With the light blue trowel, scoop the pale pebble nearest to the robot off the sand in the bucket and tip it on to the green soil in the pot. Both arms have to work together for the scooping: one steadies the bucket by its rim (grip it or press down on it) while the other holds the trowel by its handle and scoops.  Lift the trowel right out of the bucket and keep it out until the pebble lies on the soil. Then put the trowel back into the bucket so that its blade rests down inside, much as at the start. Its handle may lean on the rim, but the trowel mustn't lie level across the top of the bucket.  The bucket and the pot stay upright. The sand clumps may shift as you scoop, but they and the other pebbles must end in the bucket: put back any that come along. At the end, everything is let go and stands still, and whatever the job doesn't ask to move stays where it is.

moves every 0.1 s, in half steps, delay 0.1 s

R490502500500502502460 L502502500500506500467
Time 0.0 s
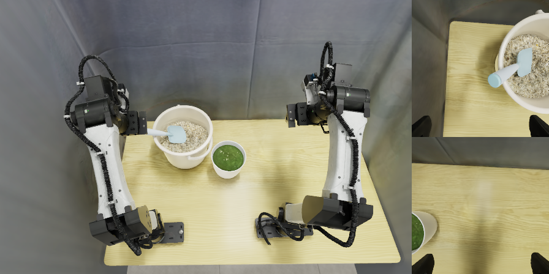C560 R571659356496590543600501506094 L435658350500589545600497506094

R478506499499506504460 L503504503500510502467
R449512498498512508476 L509508506501524504483
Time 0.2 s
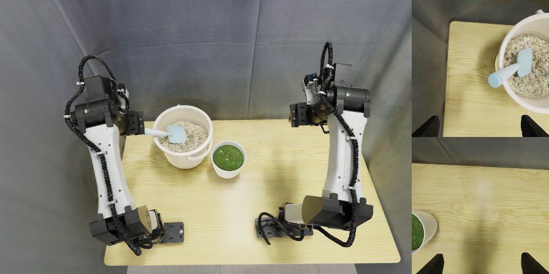C560 R571659356496590543600502506065 L435658350500589545600497506070

R427518496499520512500 L512512509501536504500
R446510495502520509500 L512510509501534502500
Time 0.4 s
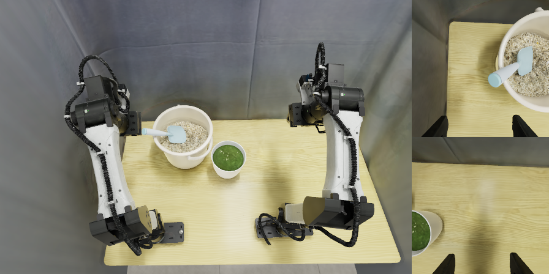C560 R566661356493591541600505506053 L435659350500589545600499502062

R448504493504528509500 L515510514503538503500
R446504495506532510500 L515512516503542503500
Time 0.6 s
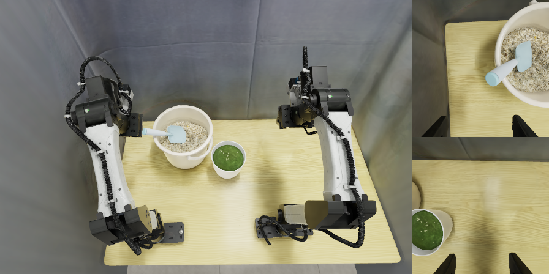C560 R559663356492591540600508503052 L436660350503590544600500494062

R448506495504528509500 L513512516504538501500
R443508496503532511500 L514512518506540501500
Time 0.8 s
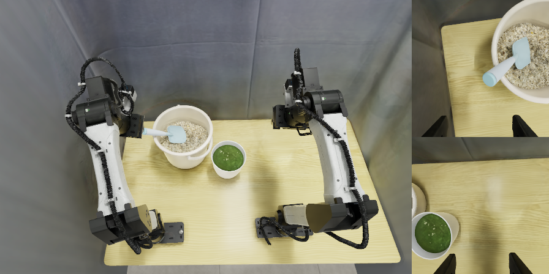C560 R554664355491591540599510499052 L437660350505590544599502485062

R443506498503536511500 L514512518506544501500
R449506498504530509500 L515510516506540501500
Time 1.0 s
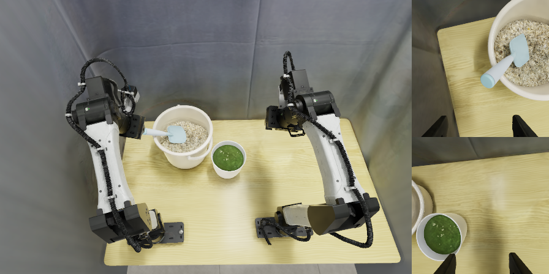C560 R549665355490591540599513494052 L437661351508590543597503477062

R447510499503532511500 L515510516506542501500
R444514500503536511500 L516510516506544501500
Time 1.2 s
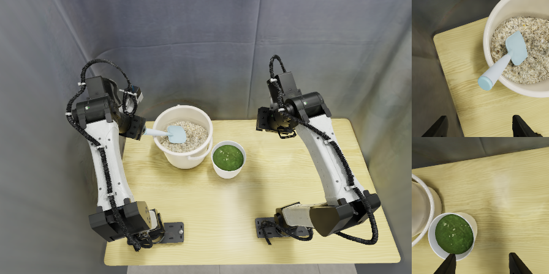C560 R543666354489591540598516489052 L438662352511590543595504468062

R448512501502530509500 L515510514504540501500
R443514504501532511500 L515512514504542501500
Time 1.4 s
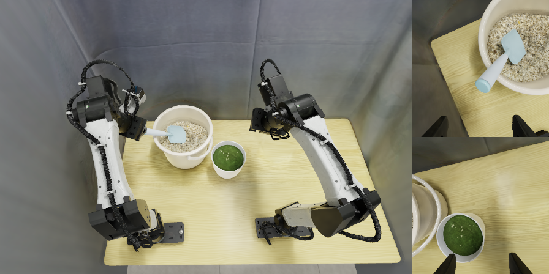C560 R537666353488591541597519484052 L439663353513590542591506459062

R440520508501536511500 L517510515504544501500
R447520507500530508500 L516506512504538499500
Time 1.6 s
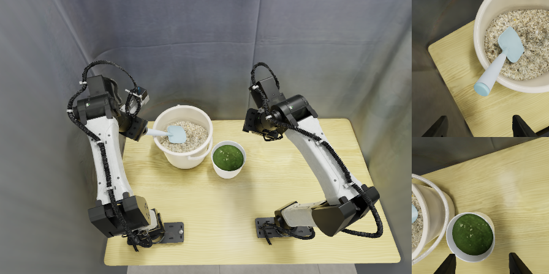C560 R532667353488590541595522479052 L440664354516590540587507451062

R443522506500532510500 L518506511504540499500
R440522510500534510500 L520504509506544500500
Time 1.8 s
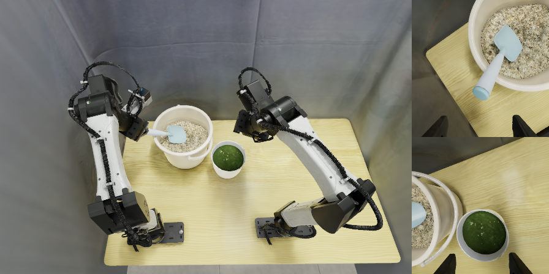C560 R527669353487590541593525474052 L440666354518590539582508444062

R445518507502530509500 L518502509504540499500
R438518507502530509500 L520504509504542499500
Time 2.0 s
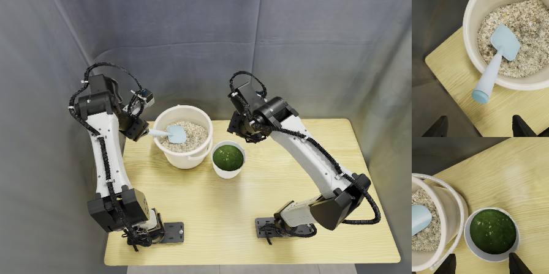C560 R521671352487591540591527469052 L441667355520590538577509437062

R436514509503534511500 L521502507504546499500
R444510509504528509500 L522498503504540499500
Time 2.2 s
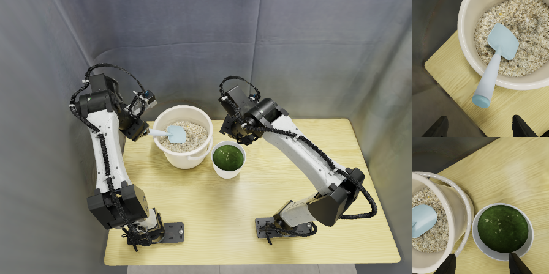C560 R516673352487591540588529464052 L441668356522591536571510430062

R437508511505530512500 L524498504502542499500
R439500514507532512500 L526498502502544499500
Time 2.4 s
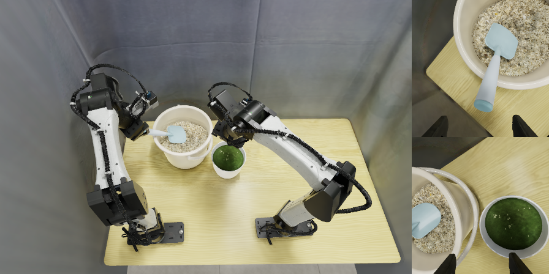C560 R511675351487591539586530459052 L441669357524591535564512424062

R439498512507528512500 L525500500501540496500
R446500511506526510500 L528500497499538496500
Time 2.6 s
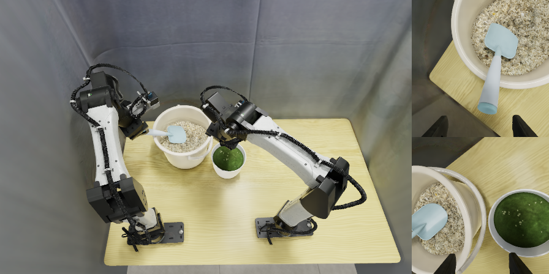C560 R505676351486591540583533454052 L441669359525591534557515419062

R458498512506524508500 L529498493499534496500
R462496513506522508500 L529496493499532496500
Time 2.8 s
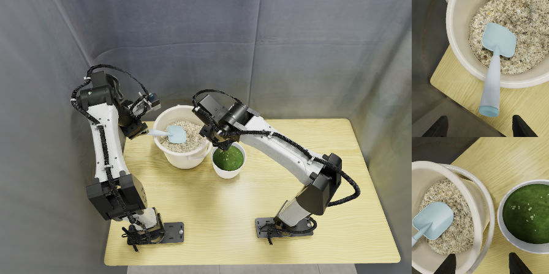C560 R501677351486591540579535450052 L442670359526591532551515416062

R468496511507518506500 L527496490498528493500
R475496510505516503500 L525496490496524493500
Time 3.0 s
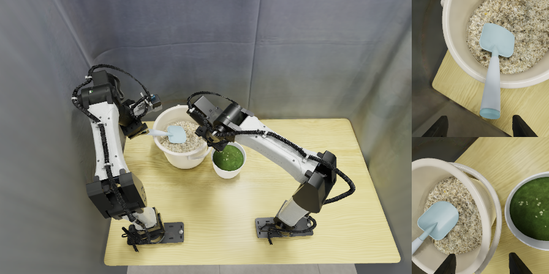C560 R498678351485590540577536447052 L442670360527591531546517413062

R481496510506514501500 L525496490496520491500
R481494510506512501500 L525496490496518491500
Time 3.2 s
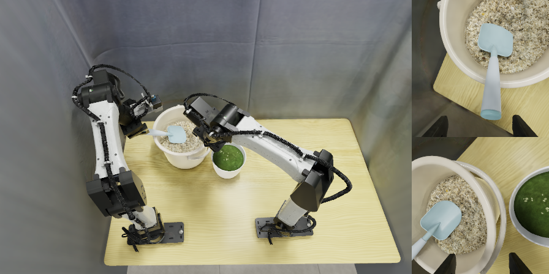C560 R496678351485590541575537445052 L442670360527591530542517411062

R484496508506510501500 L525496490496518491500
R482496508506510501500 L525496490496518491500
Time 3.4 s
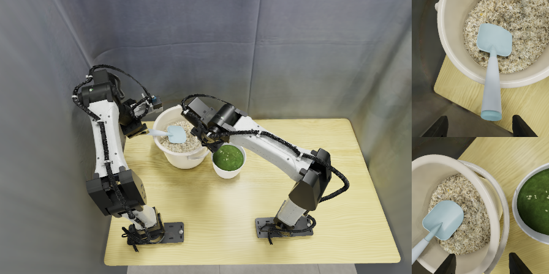C560 R494678351485590541573538443052 L442671360528591530540517410062

R484496508506510500500 L525496490496516491500
R487496509506508500500 L526494488496514491500
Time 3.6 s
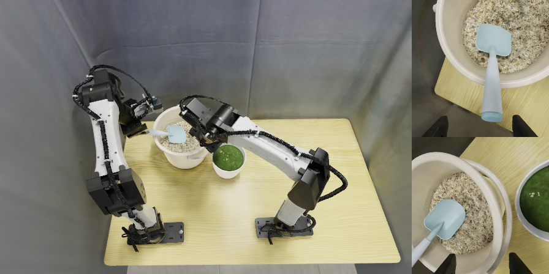C560 R493679351484590541572539442052 L443671360528591529537518409062

R494494509507506498500 L524494487494510490500
R500494508507504498500 L524492487494508490500
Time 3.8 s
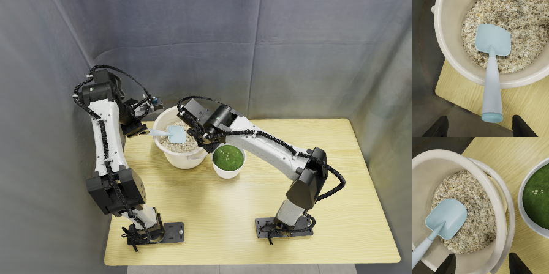C560 R492679351484590541571539441052 L443671360529591529535518408062

R500492508507504498500 L524492487494508490500
R500494508507504498500 L519494488494506490500
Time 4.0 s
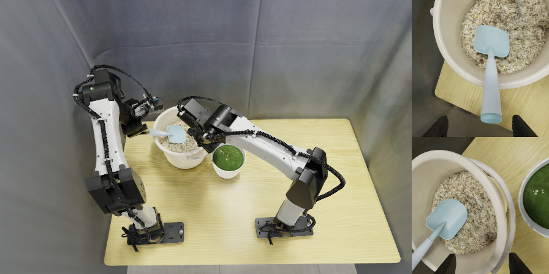C560 R492679351484590541571539441052 L444671360530591528534517408062

R500494506505504497500 L513498491496504493500
R500494506505502497500 L508500494
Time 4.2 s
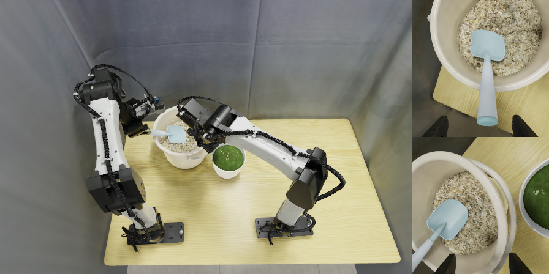C560 R492679352485589542570540441052 L445670359532591527533515407062

R501496504 L503500497
hold
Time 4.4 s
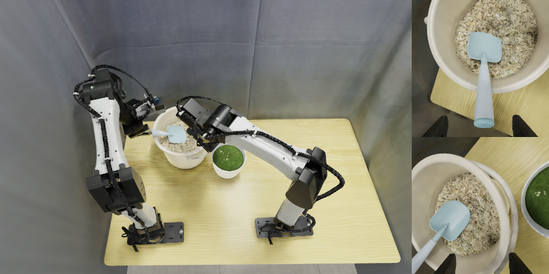C560 R492678352485589543570541441052 L446670359534591525533514407062

hold
hold
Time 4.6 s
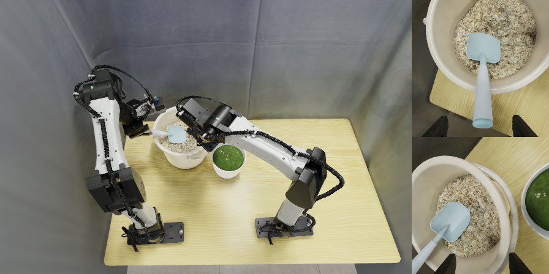C560 R492678352486589544570541441052 L446670359534591525533514407062

hold
hold
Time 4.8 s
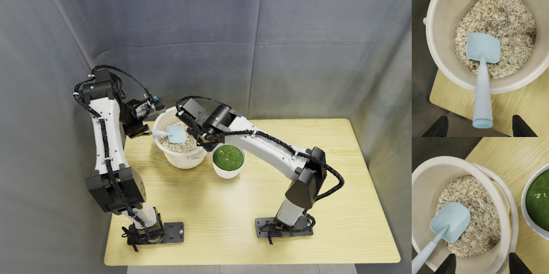C560 R492678353486589544570541441052 L446670359534591525533514406062

R501526494490498506500 L500518502502502500500
R500544492484496513500 L501532502502504499500
R500548492484496515500 L501534502
R499544489483494518500 L502530507
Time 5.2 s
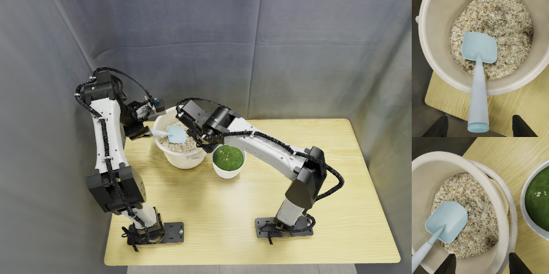C560 R492682352486590541571538441052 L447673357535591522532510406062

R495526495486494523500 L502520515510502502500
R496522493488492524500 L505520514510502502500
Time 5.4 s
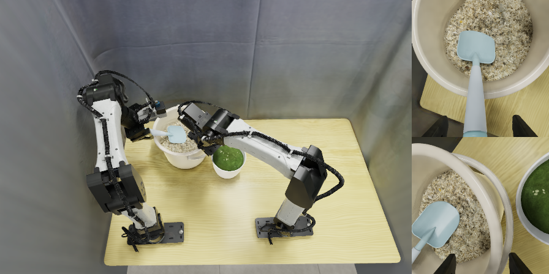C560 R492687351485591537570537439052 L447676358536591521532509406062

R496512493490492524500 L505516512510500502500
R496504491492492523500 L504514509510500502500
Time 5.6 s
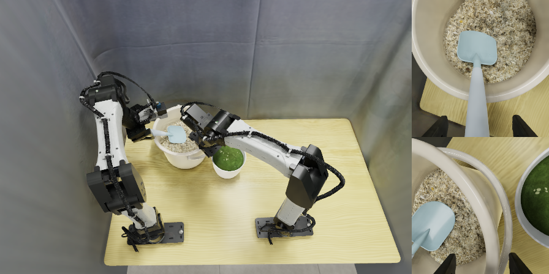C560 R492690351482592534569537438052 L447678358536591521531509405062

R496502493493492521500 L502510509510498502500
R496502491493492519500 L503506511512498503500
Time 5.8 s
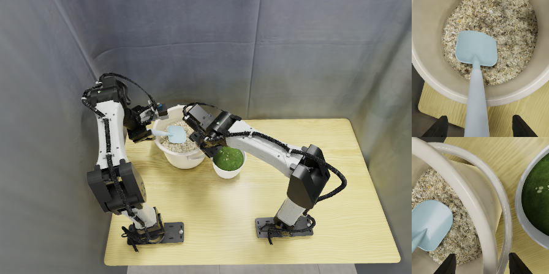C560 R492692351479592532568537437052 L447679359536591520530509405062

R498504491493492519500 L504504509512498503500
R500504492493494519500 L506504510510498502500
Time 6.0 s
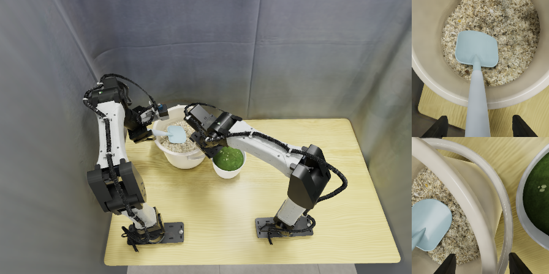C560 R491693351477592531568538437052 L448680359536591521530510405062

R500498492496494517500 L502500507510496502500
R500490494496494516500 L500498506508496502500
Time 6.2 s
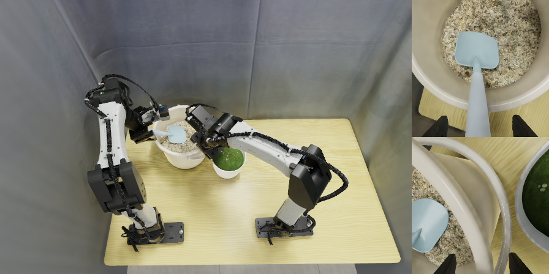C560 R491695351475593529568538437052 L448681359536591521529510405062

R500486494499494514500 L499496504508496502500
R501484494499496512500 L499494504508496502500
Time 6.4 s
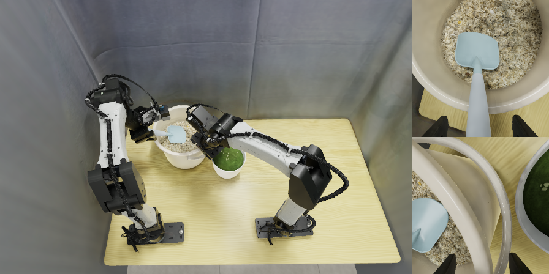C560 R491695351474592528568538437052 L448681360536591521529511405062

R503486495500496510500 L499494504508496502500
R503486495500496510500 L499494504508496502500
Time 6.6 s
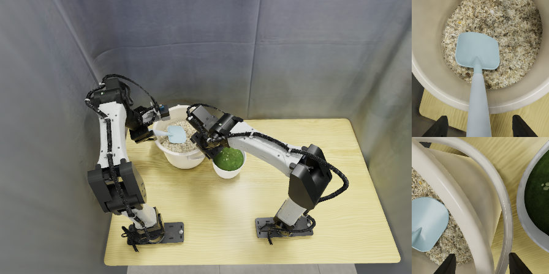C560 R491695350473592528567539437052 L448681360536591521529511405062

R503488497500496508500 L500496502506496501500
R500494498499496506500
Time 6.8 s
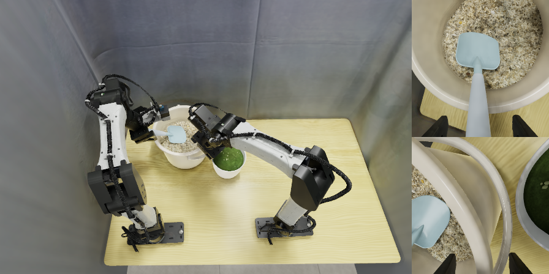C560 R491693350471592528567540437052 L449681359536591523530512405062

hold
R499504498
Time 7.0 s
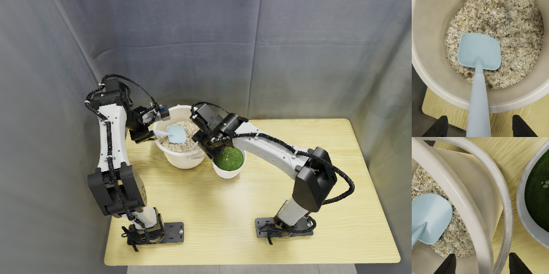C560 R491693350469591528567541438052 L449681360536590524530513406062

hold
hold
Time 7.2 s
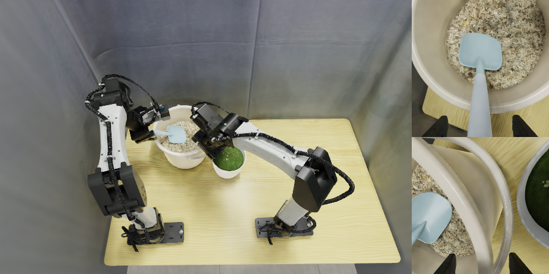C560 R491693350469591527567541438052 L449681360535590524531513406062

hold
hold
R500502500500502498460 L494502499502500500500
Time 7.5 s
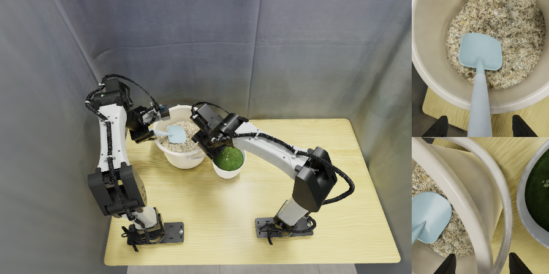C560 R491693350469591527567541438052 L449681360535590524531513406062

R500502500500502498460 L490506498
R500502500500502498478 L490504500504500501460
